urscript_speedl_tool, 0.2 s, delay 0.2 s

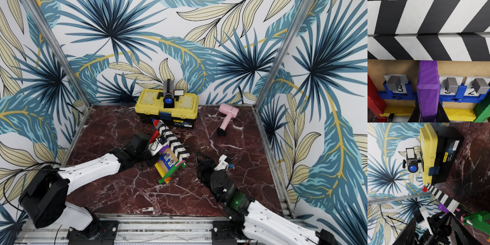R 71 679 348, -39 20 90, 5 98 -19, 44. L -107 780 420, 50 72 48, 60 11 -79, 16. Camera 898, 1 79 62, 100 -2 0

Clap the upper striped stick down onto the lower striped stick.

speedl(in_tool([0.001, -0.006, -0.002, 0.02, 0.00, 0.00]), a=5) # right
rq_move(132) # right
speedl(in_tool([0.002, -0.004, 0.002, 0.00, -0.01, -0.01]), a=5) # left
rq_move(255) # left
